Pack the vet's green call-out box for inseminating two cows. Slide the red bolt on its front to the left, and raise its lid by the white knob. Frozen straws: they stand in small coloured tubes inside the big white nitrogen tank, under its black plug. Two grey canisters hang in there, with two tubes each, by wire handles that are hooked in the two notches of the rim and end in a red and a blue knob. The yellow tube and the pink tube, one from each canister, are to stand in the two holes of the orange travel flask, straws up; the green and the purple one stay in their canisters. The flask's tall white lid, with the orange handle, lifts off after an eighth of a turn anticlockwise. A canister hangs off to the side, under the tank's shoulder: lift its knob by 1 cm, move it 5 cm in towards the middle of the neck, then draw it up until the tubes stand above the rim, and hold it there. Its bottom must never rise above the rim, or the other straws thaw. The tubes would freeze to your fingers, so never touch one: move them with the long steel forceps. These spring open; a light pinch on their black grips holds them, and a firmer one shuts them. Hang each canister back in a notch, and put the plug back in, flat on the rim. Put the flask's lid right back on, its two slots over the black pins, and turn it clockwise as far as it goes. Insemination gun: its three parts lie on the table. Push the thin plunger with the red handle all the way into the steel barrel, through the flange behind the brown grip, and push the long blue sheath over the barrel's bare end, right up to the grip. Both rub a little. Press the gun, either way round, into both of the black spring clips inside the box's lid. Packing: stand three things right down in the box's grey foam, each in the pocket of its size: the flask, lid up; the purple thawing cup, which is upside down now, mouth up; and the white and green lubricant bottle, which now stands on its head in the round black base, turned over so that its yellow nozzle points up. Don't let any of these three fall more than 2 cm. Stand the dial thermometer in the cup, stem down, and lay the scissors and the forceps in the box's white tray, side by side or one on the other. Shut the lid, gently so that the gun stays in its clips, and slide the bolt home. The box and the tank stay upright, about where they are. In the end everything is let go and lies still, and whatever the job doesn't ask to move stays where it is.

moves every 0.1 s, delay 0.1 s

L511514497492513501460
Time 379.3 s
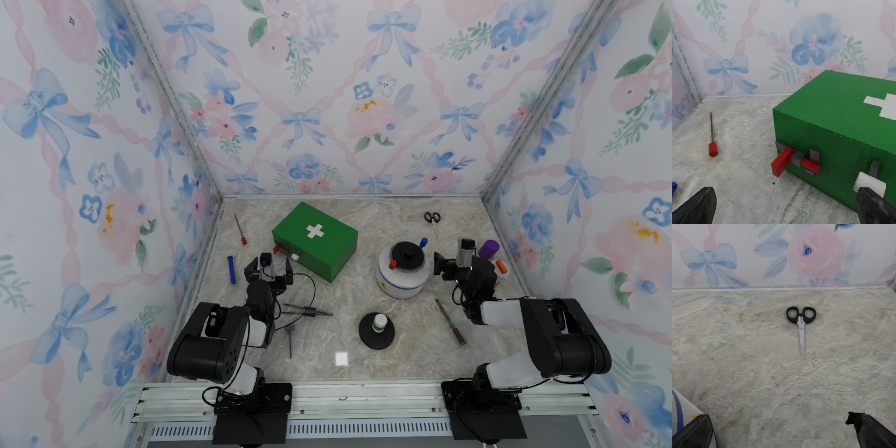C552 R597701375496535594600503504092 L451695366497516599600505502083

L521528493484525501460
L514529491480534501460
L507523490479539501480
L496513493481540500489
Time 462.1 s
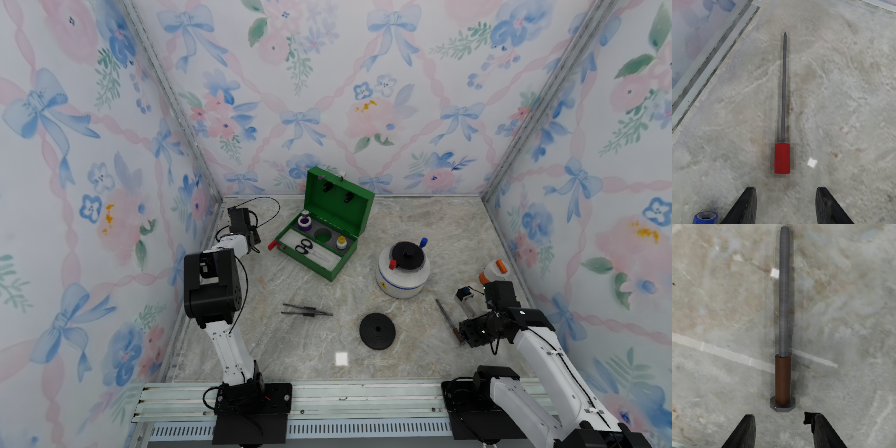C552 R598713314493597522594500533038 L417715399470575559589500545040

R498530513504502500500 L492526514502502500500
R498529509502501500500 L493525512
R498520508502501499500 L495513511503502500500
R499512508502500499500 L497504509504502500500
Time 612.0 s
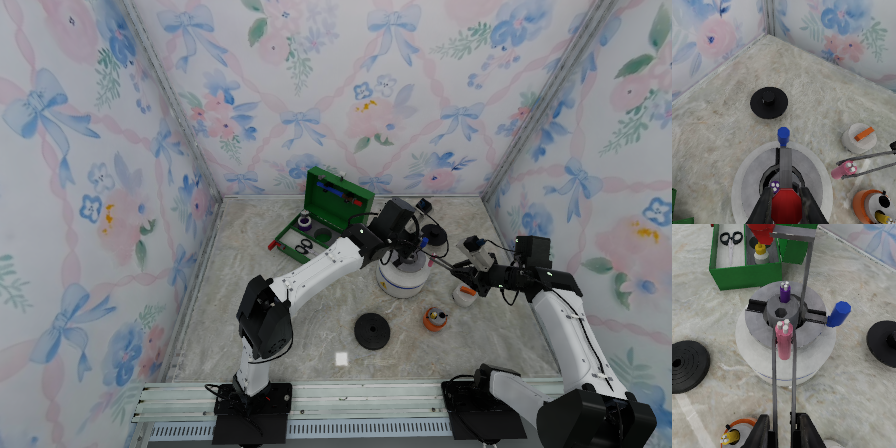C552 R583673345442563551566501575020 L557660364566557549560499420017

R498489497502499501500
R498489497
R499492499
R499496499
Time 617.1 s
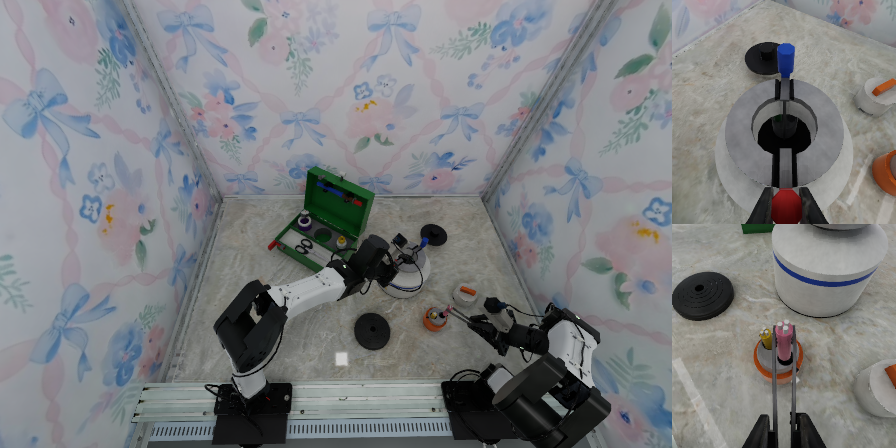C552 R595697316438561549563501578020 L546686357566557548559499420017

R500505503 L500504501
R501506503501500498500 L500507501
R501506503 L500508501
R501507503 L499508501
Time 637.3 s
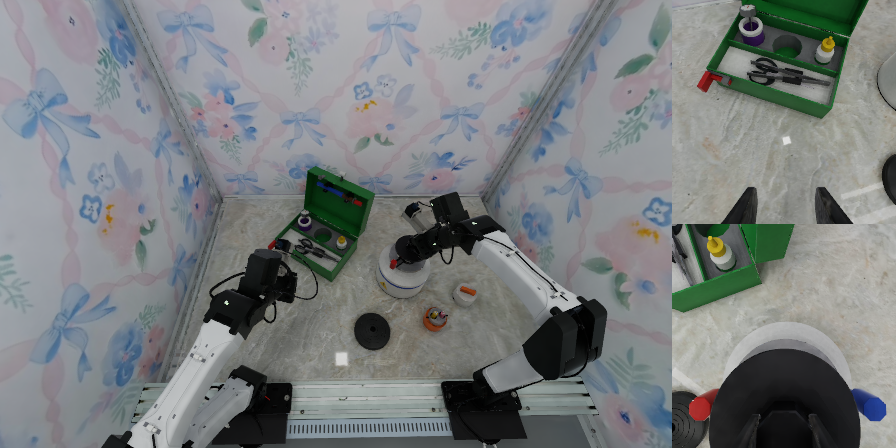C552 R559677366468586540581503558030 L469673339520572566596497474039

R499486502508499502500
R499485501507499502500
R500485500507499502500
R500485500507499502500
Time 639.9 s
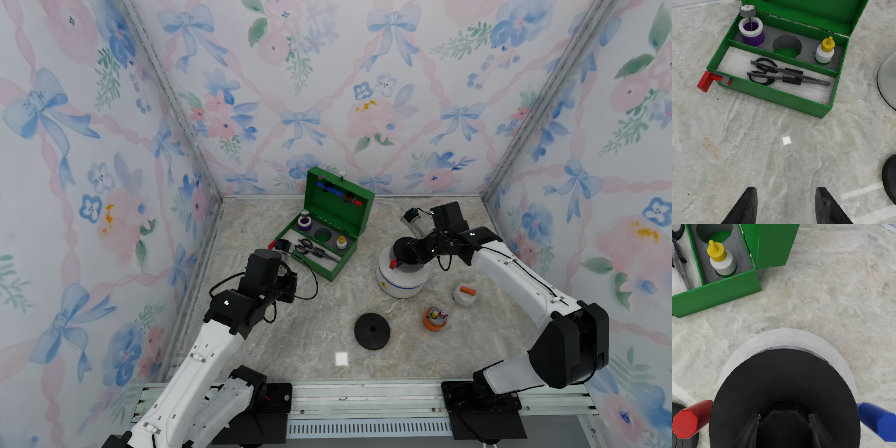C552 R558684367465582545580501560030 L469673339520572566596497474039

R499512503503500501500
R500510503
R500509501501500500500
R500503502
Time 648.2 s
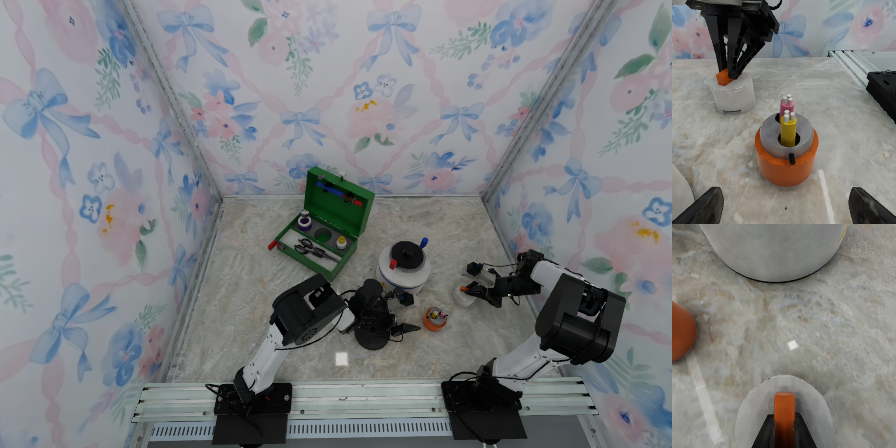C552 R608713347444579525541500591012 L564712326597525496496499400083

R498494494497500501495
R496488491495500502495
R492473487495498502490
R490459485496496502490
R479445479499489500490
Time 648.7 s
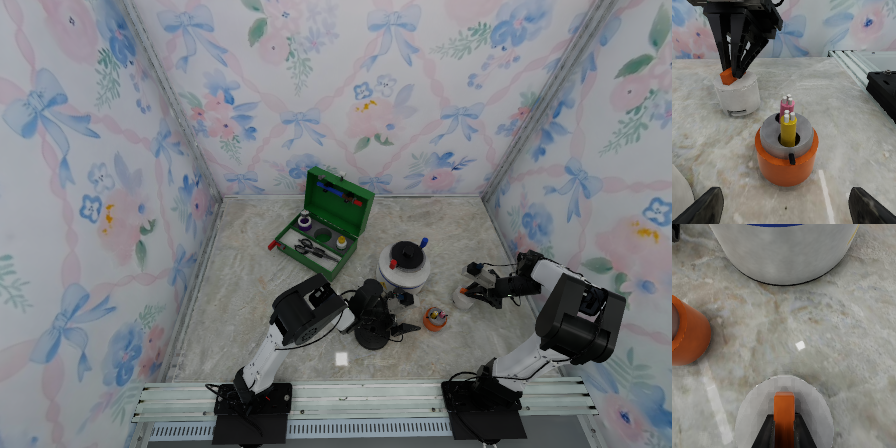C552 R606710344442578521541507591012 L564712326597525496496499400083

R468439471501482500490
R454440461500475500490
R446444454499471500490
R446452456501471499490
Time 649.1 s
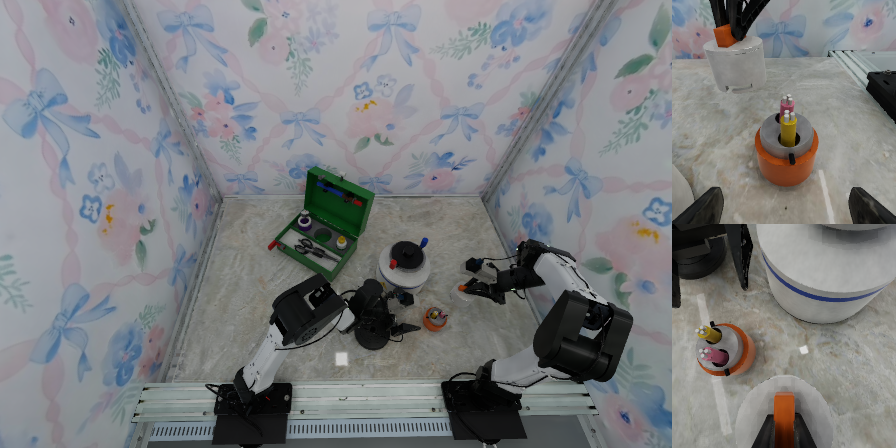C552 R594693338438578510521504598012 L564712326597525496496499400083

R450458460503472498490
R464476472505478497490
R476491483506484497490
R490507488503491497490
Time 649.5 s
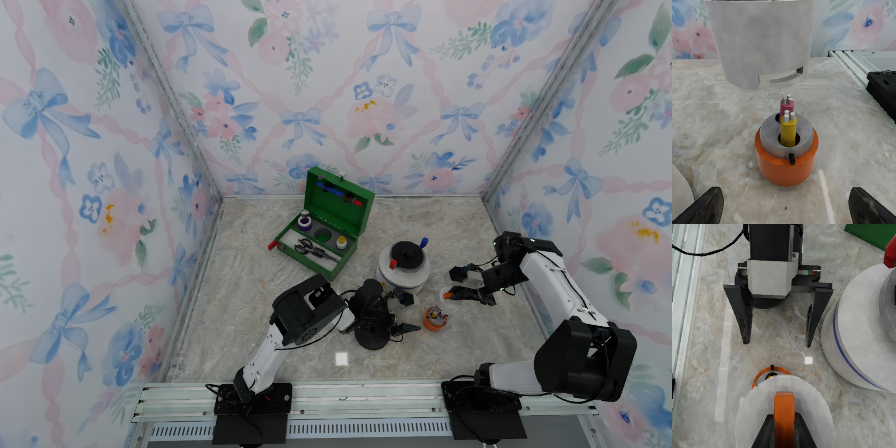C552 R579684329438578497495500600012 L564712326597525496496499400083

R497517490501495498490
R501515492501497498490
R502509495502498498490
R503503498503498497490
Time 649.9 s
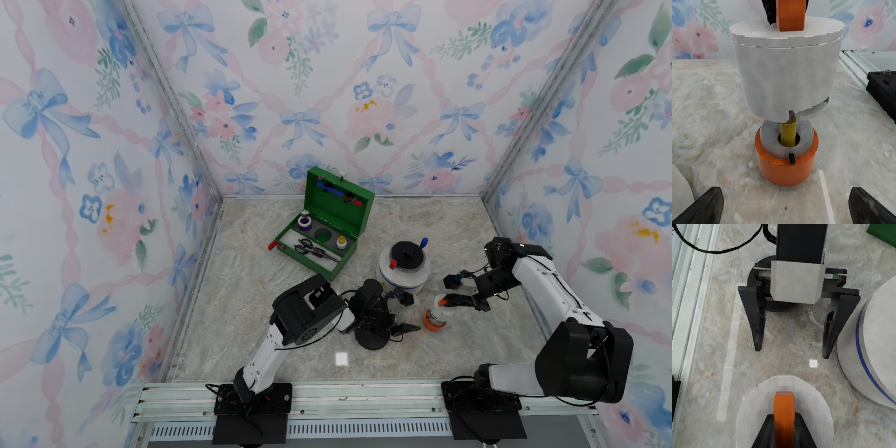C552 R578689326437578493493503600012 L564712326597525496496499400083

R503500498503498497490
R503499498503498497490
R503499497502498498490
R503499497502498498490
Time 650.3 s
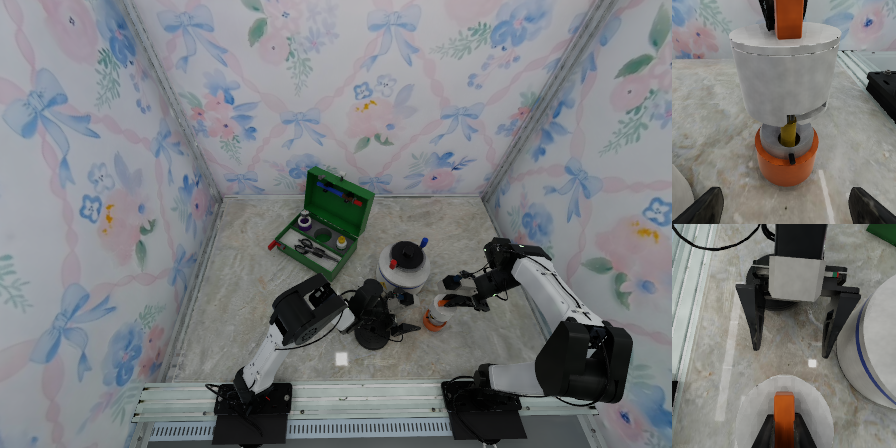C552 R578690326437578493493503600012 L564712326597525496496499400083

R503499497502498498490
R502499497502498498490
R502499497
R501499497
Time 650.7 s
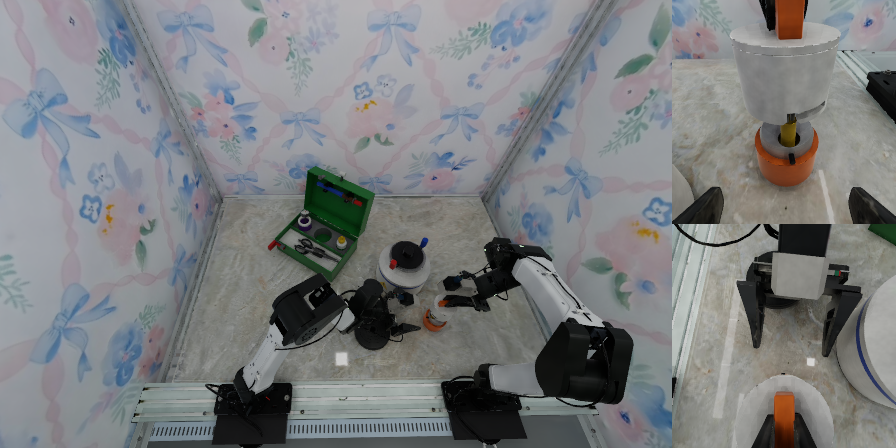C552 R579689326439579494491500600012 L564712326597525496496499400083

R501500498
hold
hold
hold
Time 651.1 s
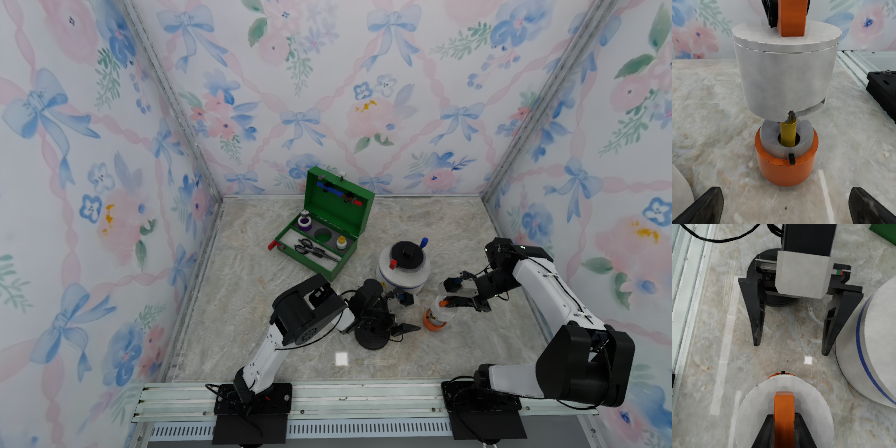C552 R579689326439579494490500599012 L564712326597525496496499400083

R500501500500499500490
R500503501501497501490
R501507502
R501511504
R501516504
R501518506
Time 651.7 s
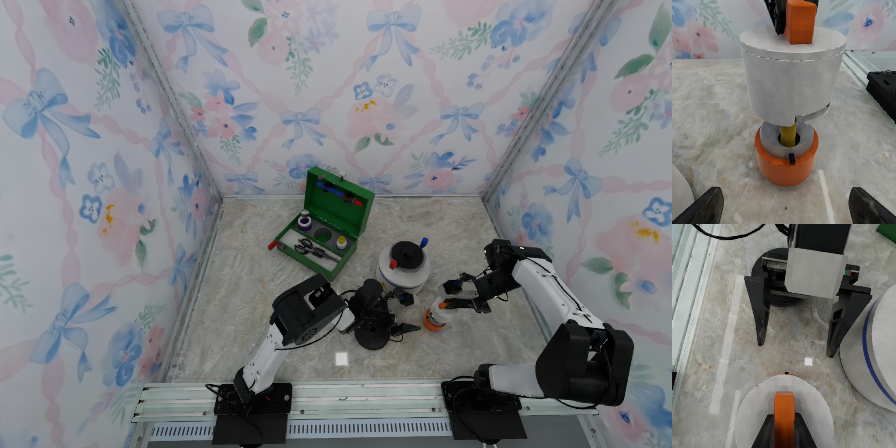C552 R579691325439579492487500599012 L564712326597525496496499400083

R501517505
R501516505501500500490
R501512506
R501508506
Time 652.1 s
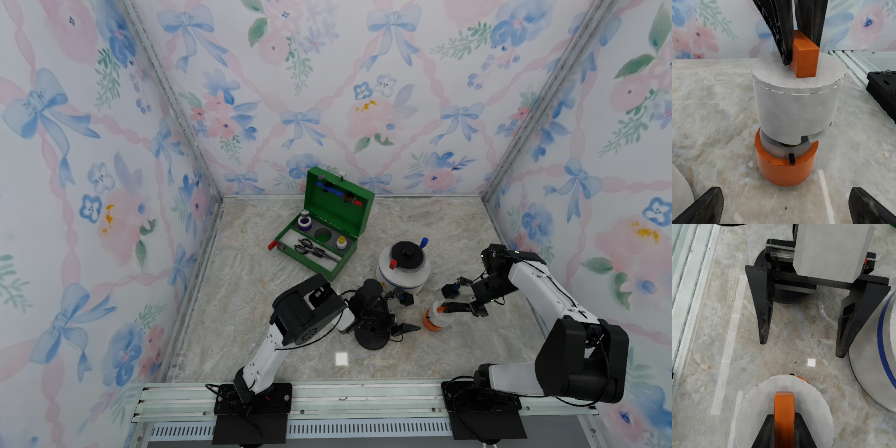C552 R579696324439579491487501599012 L564712326597525496496499400083

R501505506
R501504505
R501504505
R501504505
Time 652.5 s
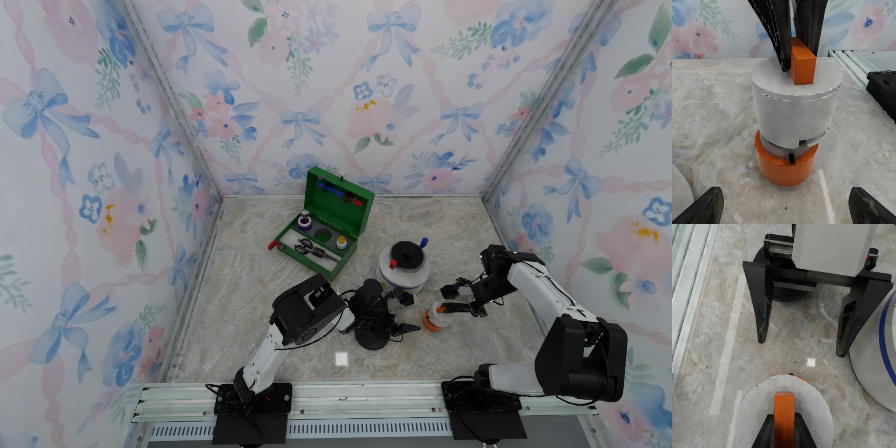C552 R579696324439579491487500599012 L564712326597525496496499400083

R501503504
R500502503
hold
hold
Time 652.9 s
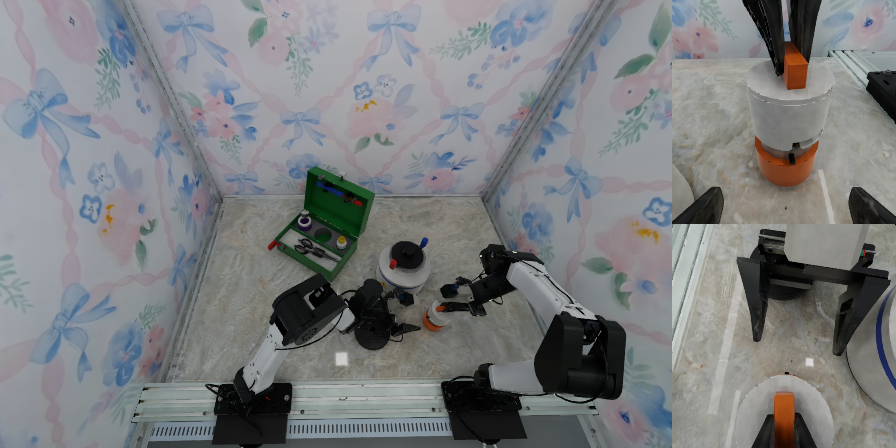C552 R579697325439579492487500599012 L564712326597525496496499400083

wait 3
R501501500499501499490
R501503501499501498490
R501506501
R501508501500501498490
R501510502
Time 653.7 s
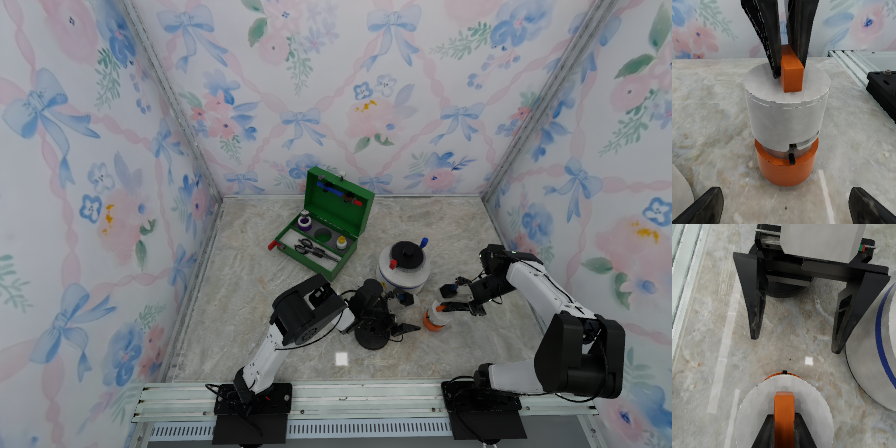C552 R579698326440579492487500599012 L564712326597525496496499400083

R500510502
R500510502
R500510501
R500507501499500499490
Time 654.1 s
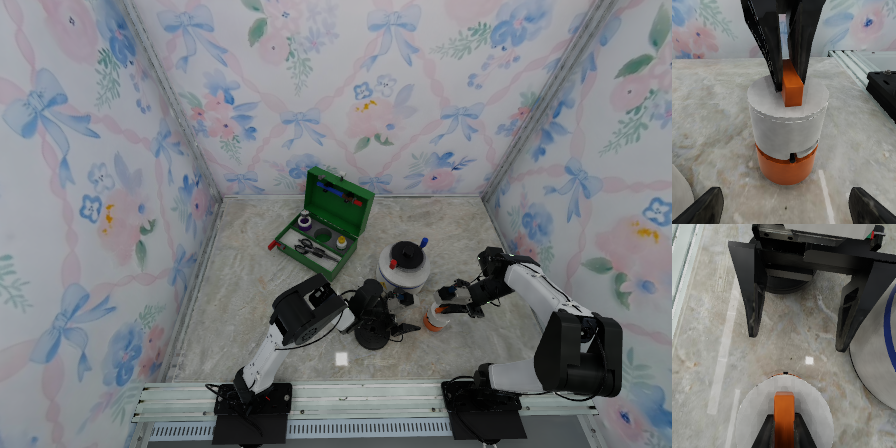C552 R579701326440579493488500599012 L564712326597525496496499400083

R500505500
R500502500
hold
hold
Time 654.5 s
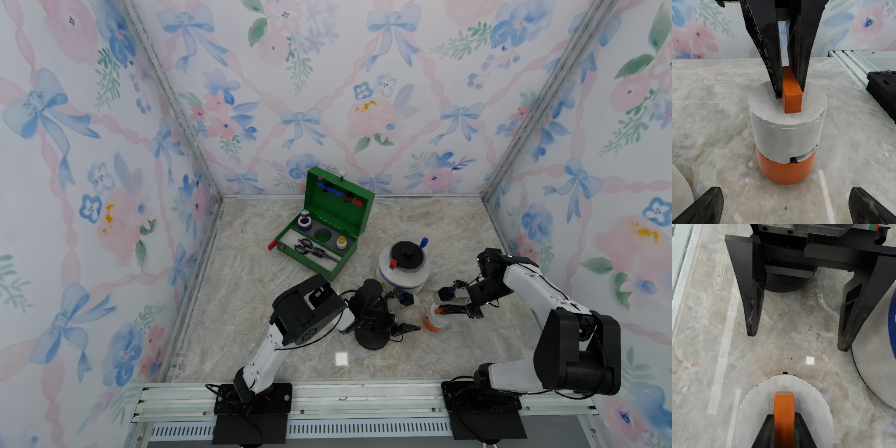C552 R579702326440579492488500599012 L564713326597525496496499400083

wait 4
L505503501
L509506502500498500500
L520511501
L530511501
L536509501501500498500
L536508502
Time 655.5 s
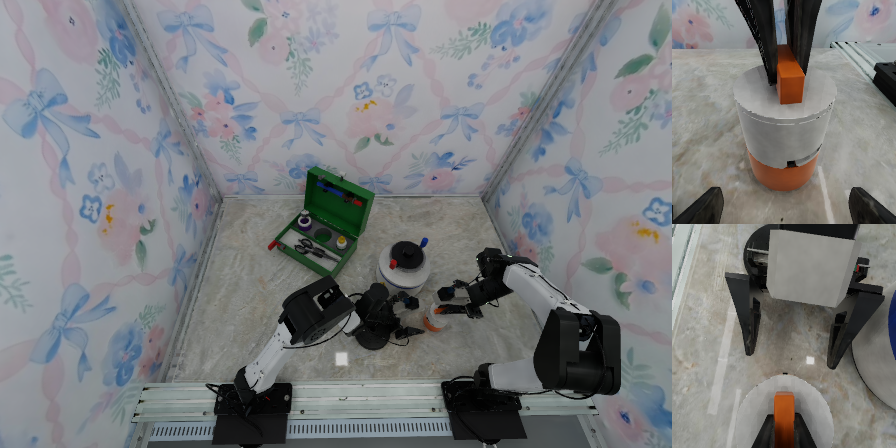C552 R579702326440579492488500599012 L571719325596527496496499400083

L529505502
L522504502500500498500
L513501502
L508498503
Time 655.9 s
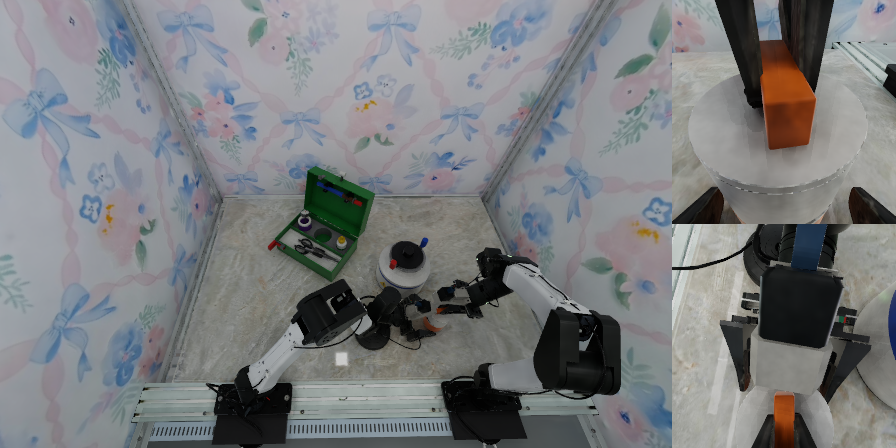C552 R579702326440579492488500599012 L579722325597526495495500400083

L504496503
L504495503
L504495503
L504495503
L503496502
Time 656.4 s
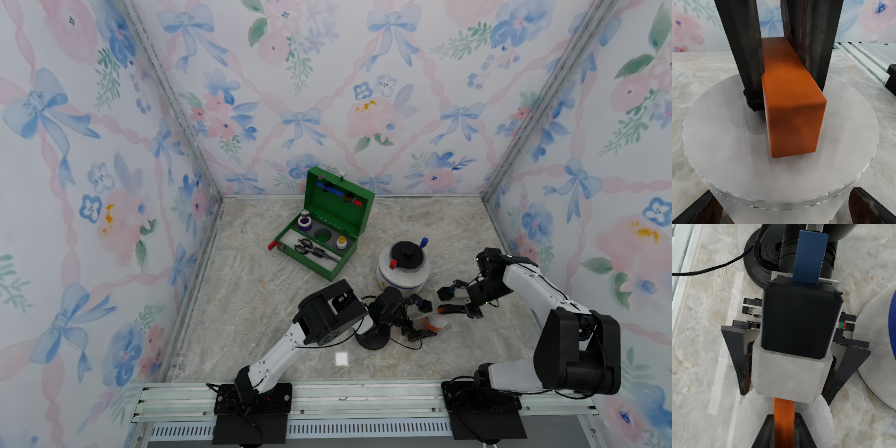C552 R579702326440579492488501599012 L579721325597525495495500400083

L502499501
hold
hold
hold
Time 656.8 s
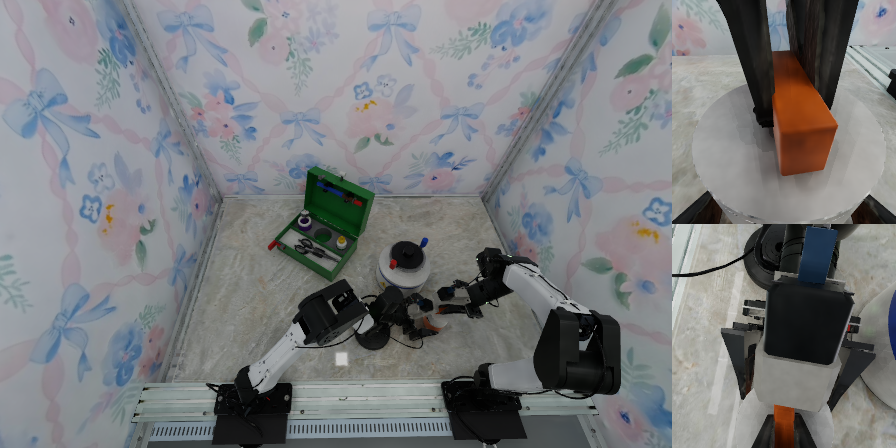C552 R579702326440579492488501599012 L580721325597524495495499400083

L500500500500500500475
L500500500500500500475
L500500500500500500486
L500500500500500500495
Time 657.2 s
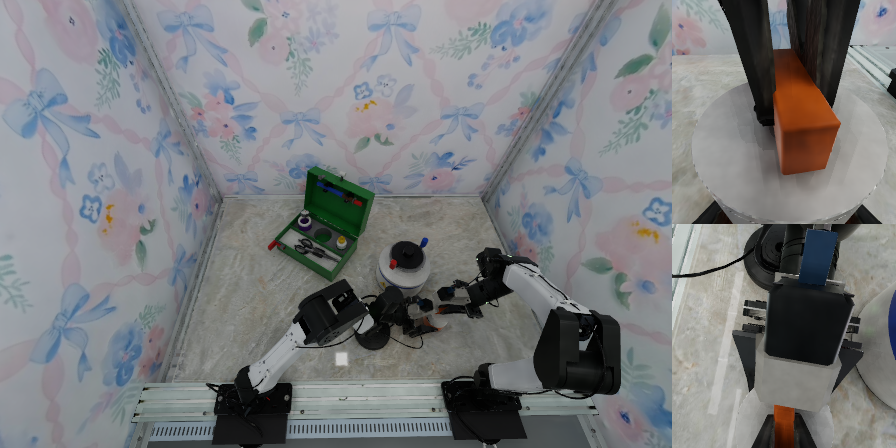C552 R579702326440579492488501599012 L580721325597525495495499400063

R500501503500503500490 L500500500500500500495
R500501506499507500490 L500500500500500500495
R500501507499515500490 L500500500500500500505
R501501508500521500490
R502501507501528500490
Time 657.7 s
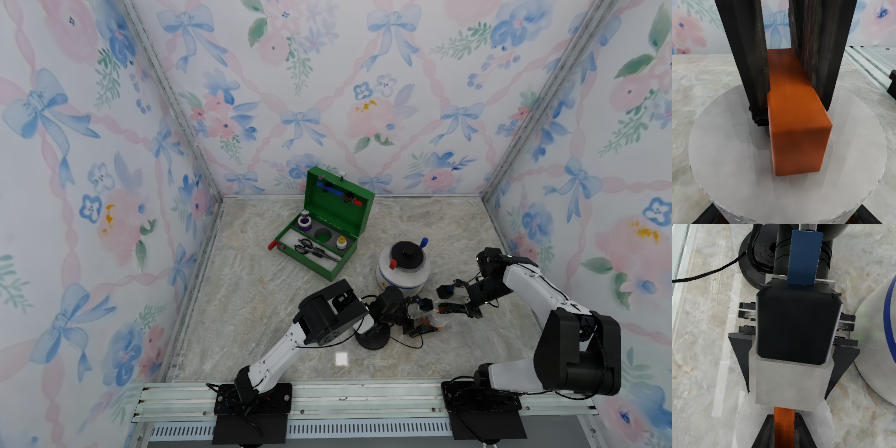C552 R579702326440580496496502600012 L580721326597525495496498400063

R503501508501533500490
R504501508500536501490
R504501508499537501490
R505501508499538501490
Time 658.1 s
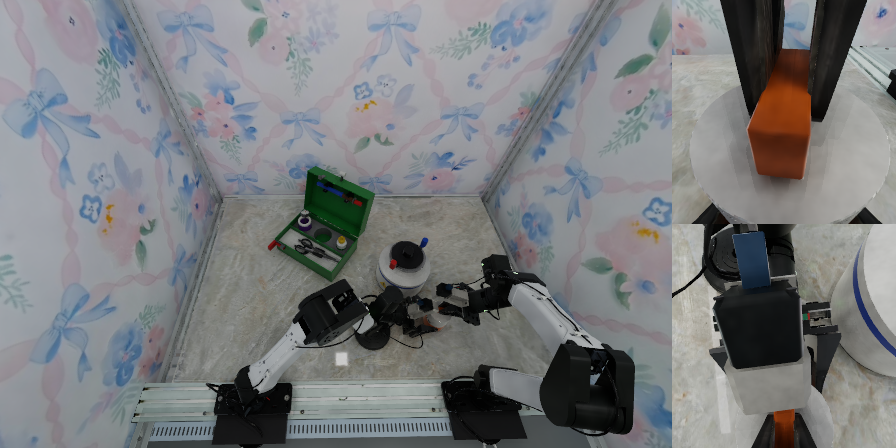C552 R579702326442580515525501597012 L580721325597524495495499400063

R506500508500538501490
R507500507500538501490
R507500507500538501490
R505500505500530502490
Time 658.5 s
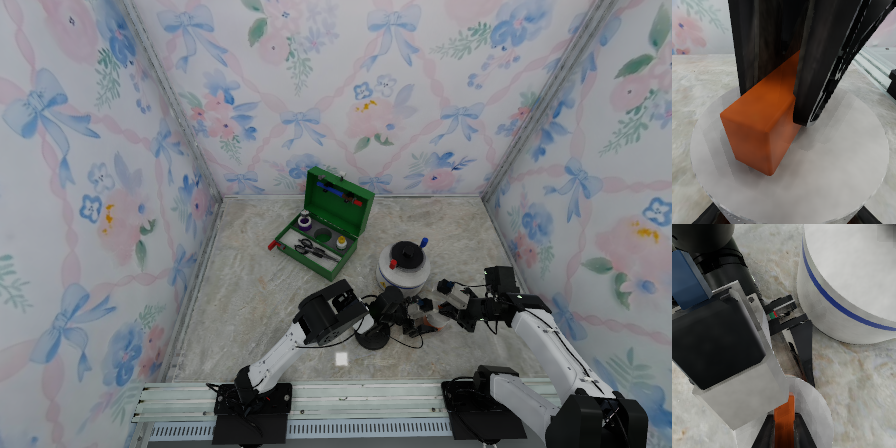C552 R579702327450580533555500583012 L580721325597525495495499400063

R502500502501523502490
R502500501500514502490
R502501500500510502490
R503500502499509503490
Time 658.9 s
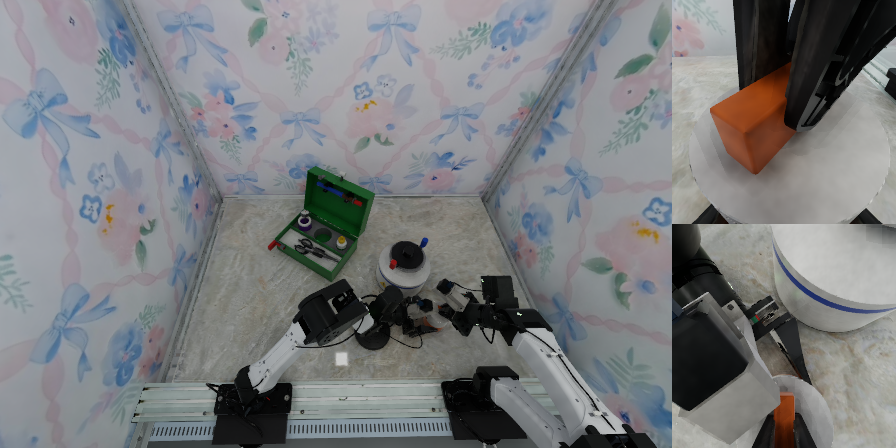C552 R578702326455580540565498576012 L580721325597524494494500400063

R502499502500508503490
R502500502499508503490
R503500502499508504490
R502501502499507504490
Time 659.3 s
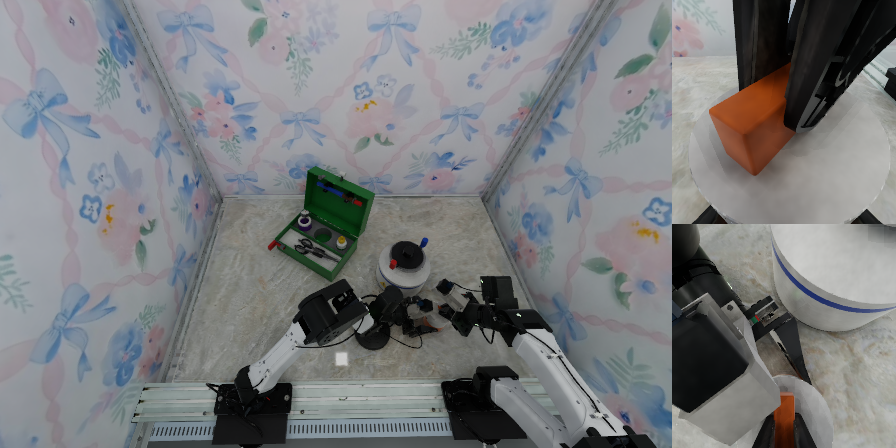C552 R578702326456580541566498576011 L580721325597524494494500400063

R502501502499507503490
R502500502499506503490
R502499502499506503490
R502499502499506503490
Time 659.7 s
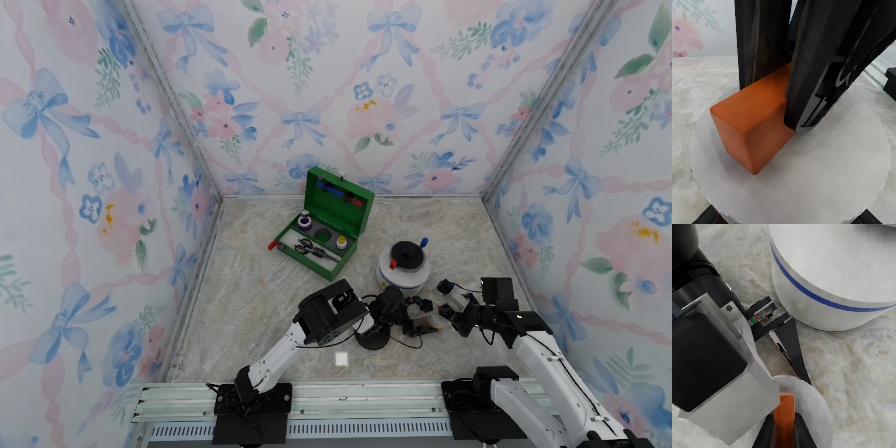C552 R578702326456580541566498575011 L580721325597524494494500400063

R502499502499505503490
R502500502499505503490
R501499502500504502490
R501499502500503502490
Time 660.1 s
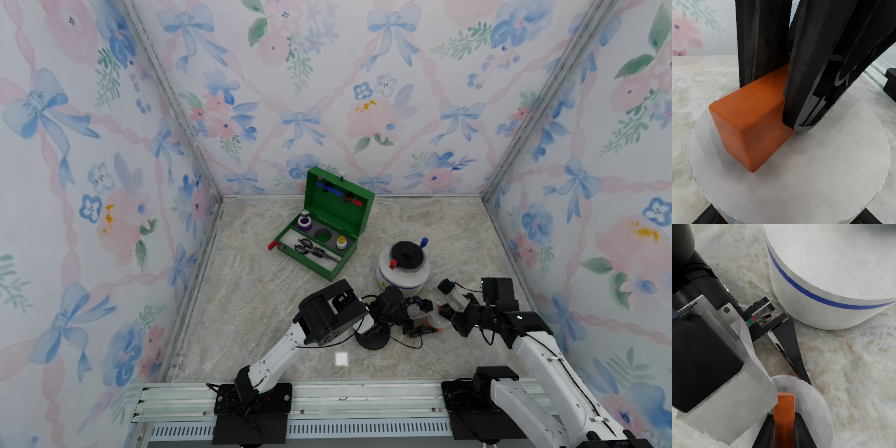C552 R579702326456579542568500573011 L580721325597524494494499400063

R501499502
R500499502
R500499502
R500499502
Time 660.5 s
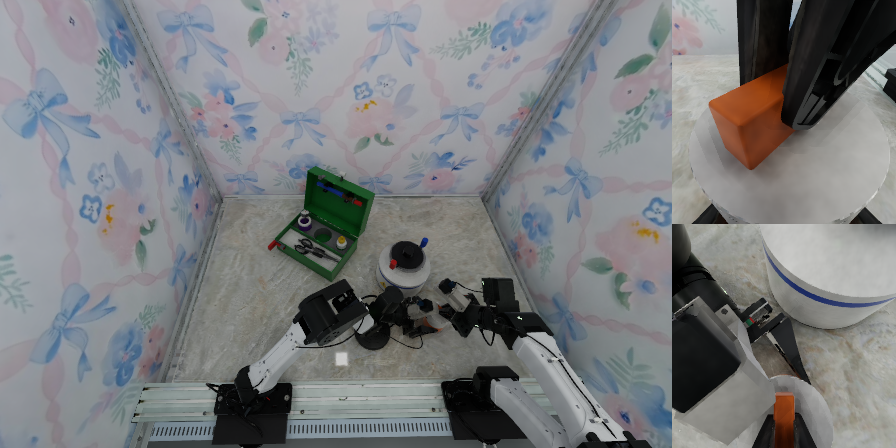C552 R579702326456579542569500572011 L580721325597524494494499400063

R500499502 L500500501500500500521
R500499502 L500500500500500500521
R499499500501497498490 L498500498501502500514
R498500498502493497490 L497498495501505500500
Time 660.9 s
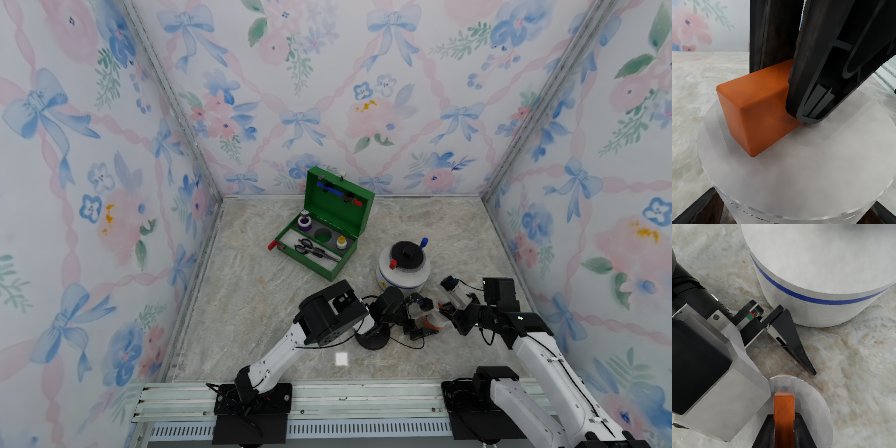C552 R579702327457579544574504567012 L580721326597525499499498400083

R498500498502493497490 L491492493501506499500
R498500498502493497490 L485485493501506499500
R498500498502494497524 L474476493501506499500
R499500498502495497524 L467461495502507497500
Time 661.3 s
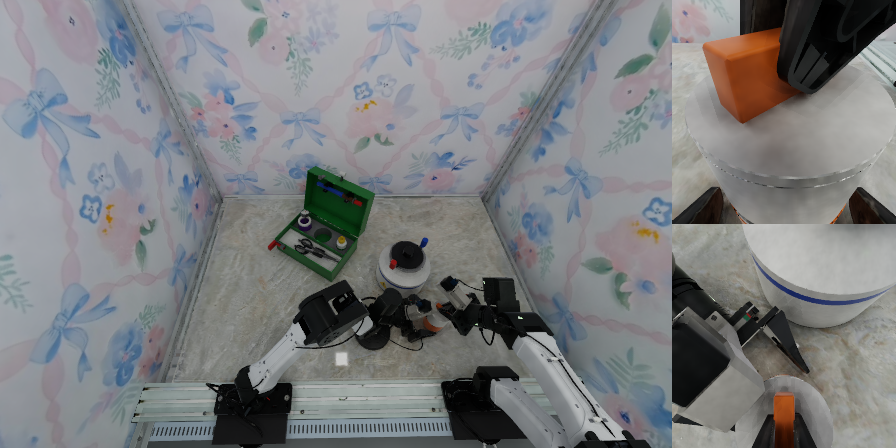C552 R579702327457579544573502568015 L577723325596528498499496400083

R498500497501495498519 L468457500503506496500
R498500494499496499500 L473458501503505495500
R499495491498496500500 L483471497503506496500
R500491489497497500500 L490483492503507498500
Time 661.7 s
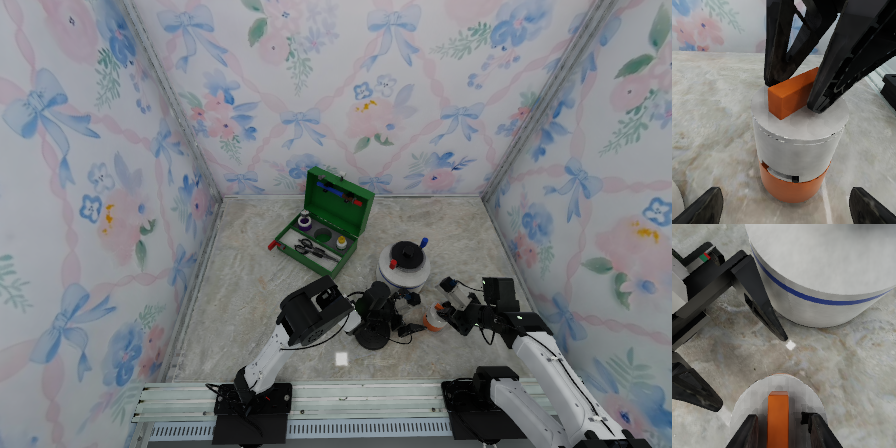C552 R580702327457579544571500570034 L568713327597526500501497400083

R502480486497497500500 L495488491502508498500
R504470486 L495489491502507498500
R505465493502499502500 L496488492503507498500
R503465499505499502500 L496487492503507498500
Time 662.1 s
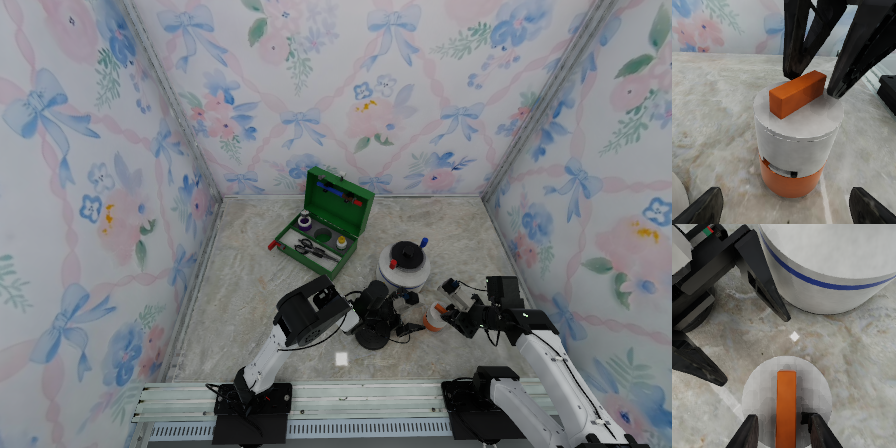C552 R582698324460582540571501570034 L567714327596527499500496400083

R498476499505498503500 L497487494503506498500
R494483499504497504500 L498489496502505498500
R494486499504498504500 L499495497501503499500
R494486501504498504500 L499501497
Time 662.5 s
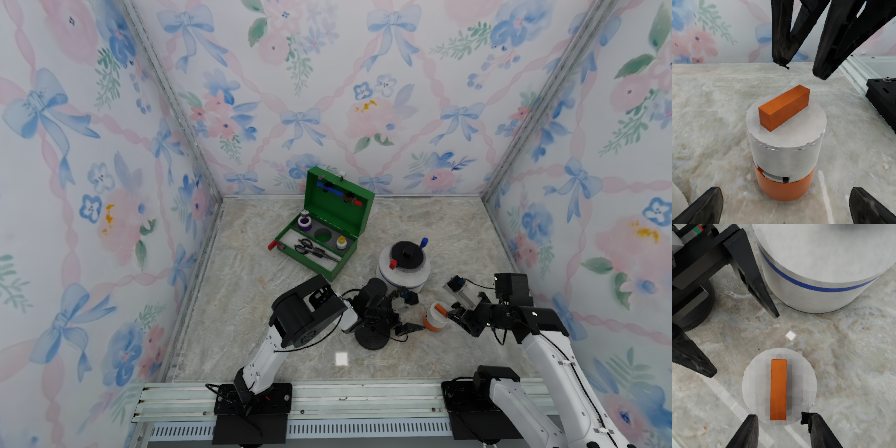C552 R584696323460583540572501570034 L567710326597524495495499400083

R494485502504498504500 L499503498
R494485503504498504500 L500503500
R494486503504498504500
R496491502503499503500
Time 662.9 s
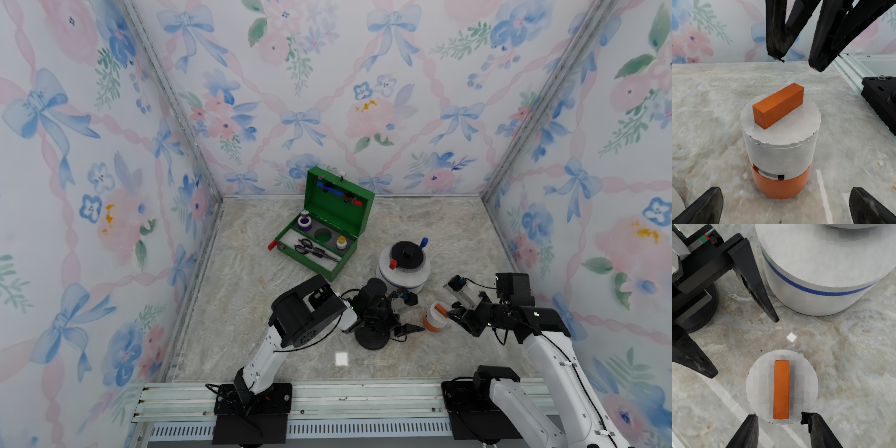C552 R582693324458581542571500571034 L567710325597525494494499400083

R497496500
hold
hold
hold
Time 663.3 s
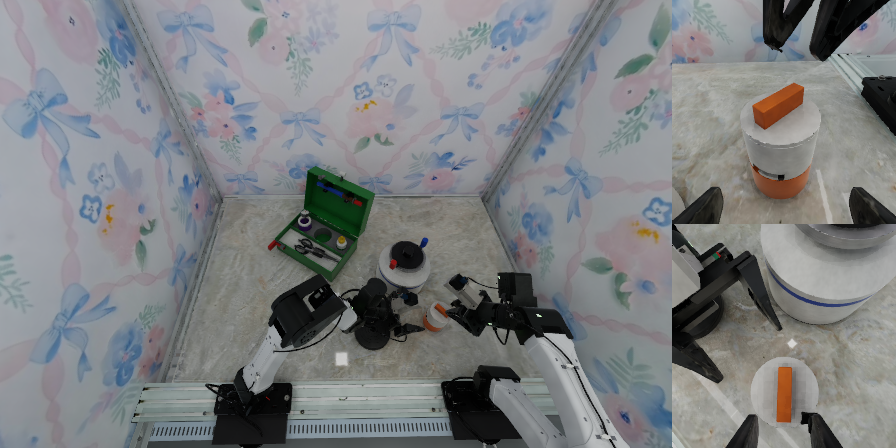C552 R582692324457580542570501571034 L567710325597525494494499400083

hold
R513495504498513500500 L500499500495493506485
R525490507496526500500 L499498499491486512485
R545475517498543500500 L497488497485473521491
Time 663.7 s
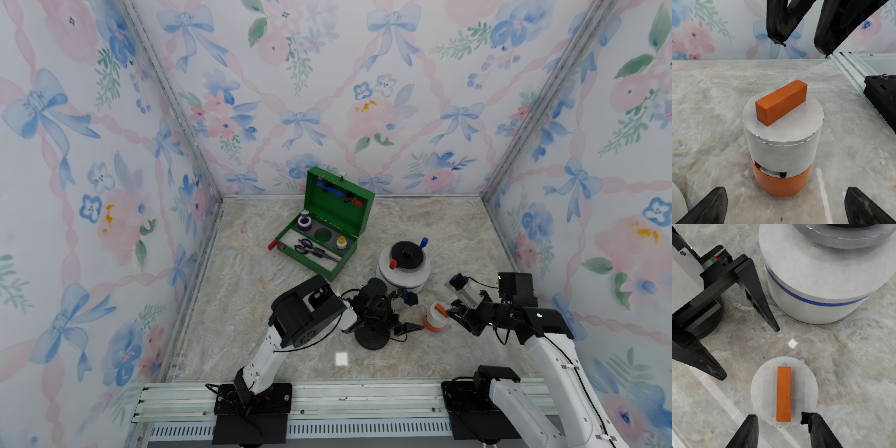C552 R584690324459580545575502566034 L566711326596529498499496400070

R559464523501554499500 L496477492482463527500
R561462525503555500500 L494470491485455530500
R557465522504552501500 L491470496488450531500
R542478516503537501500 L488475501494448529500
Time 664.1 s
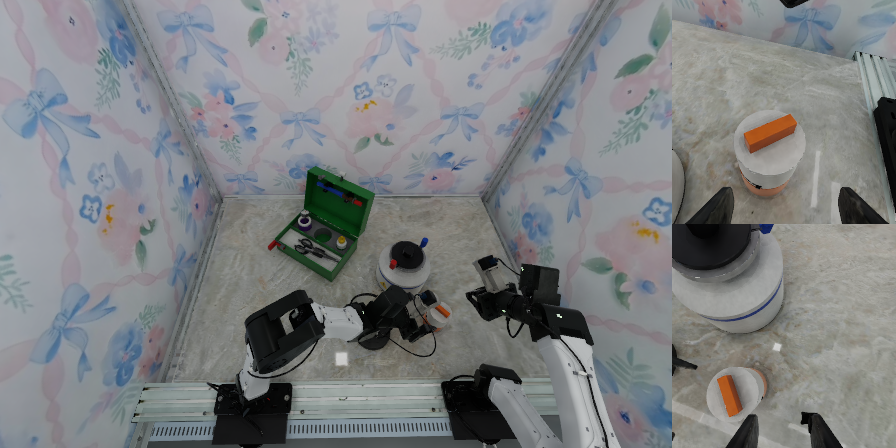C552 R598678331485578561597501523034 L571696318585548521531486406069

R530486512503526500500 L483480503499448529500
R520494508501515499500 L489492506502460522500
R514497506501510499500 L500500510504472514500
R511497506502507498500 L499526516503482512500
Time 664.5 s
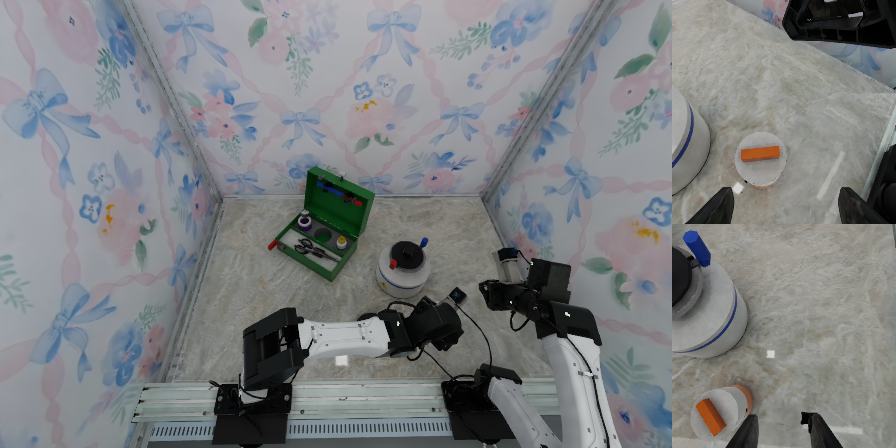C552 R604675333494577564600503506034 L576682315566559547562492422069

R509498505502505498500 L497541521501487512500
R508498505502505498500 L495532516501491509500
R508498505502504498500 L497515512501494504500
R507498504502503498500 L499501509502495501500
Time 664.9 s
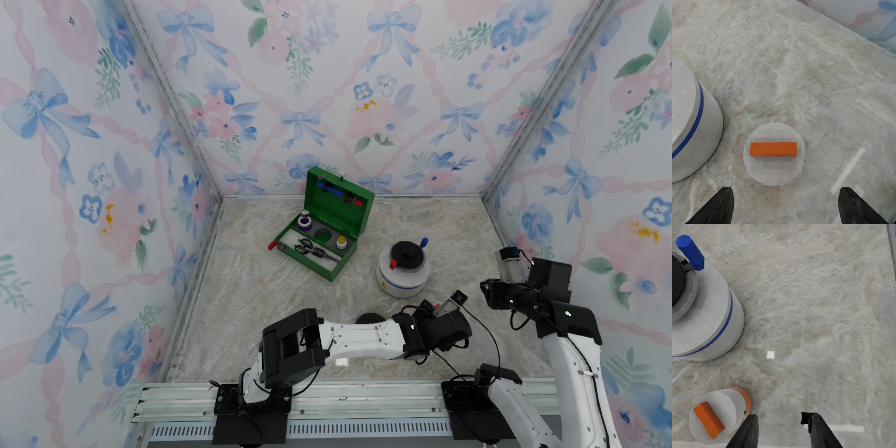C552 R605674334496577564600502503034 L575693318555565552569499427069

R505499503501502498500 L501498507502496500500
R503500502 L501498507501496500500
L500500506501496500500
L499503505501497501500
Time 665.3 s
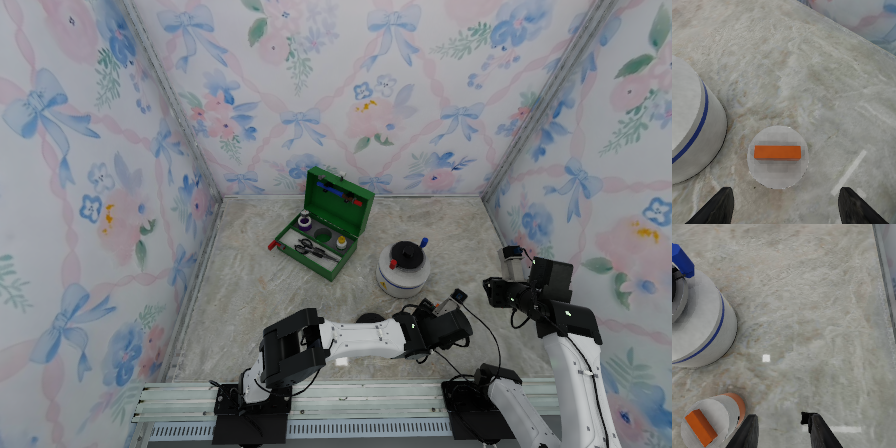C552 R606674335499576565600500501034 L575691319556564553570499429069

L498506504
L499505503
L499502501
hold
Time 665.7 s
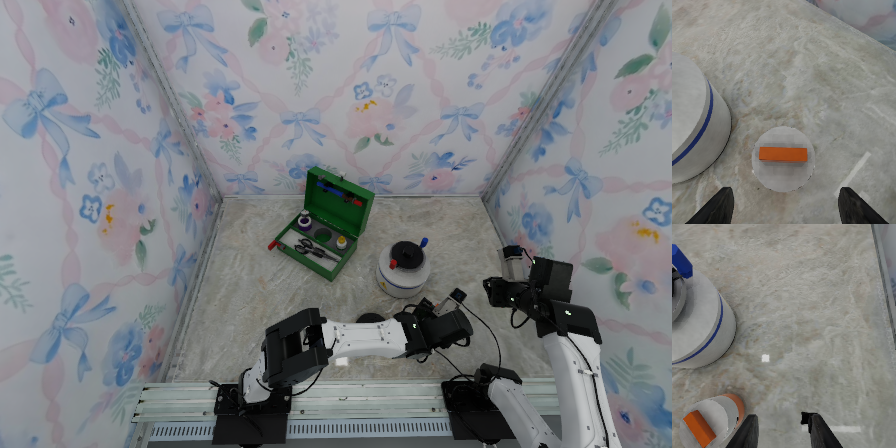C552 R606674335499576565600500501034 L575693320553565555571501430069

L500498500
L501498500
L501498500
L501498499
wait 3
L505502502500502499500
L511504504500503497500
L515513510500503497500
L520522515500504498500
